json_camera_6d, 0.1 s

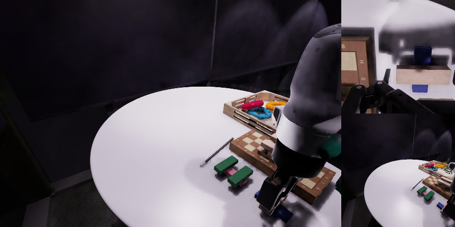R 237 192 366, 5 87 50, -84 31 -45, 88. Camera 387, -4 -87 -49
{"arm": {"position": [0.237, 0.192, 0.366], "rotation": [0.546, 0.393, -0.740, -0.836, 0.306, -0.455], "gripper": 0.088}}

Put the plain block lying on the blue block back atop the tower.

{"arm": {"position": [0.234, 0.197, 0.371], "rotation": [0.544, 0.393, -0.741, -0.838, 0.304, -0.454], "gripper": 0.088}}
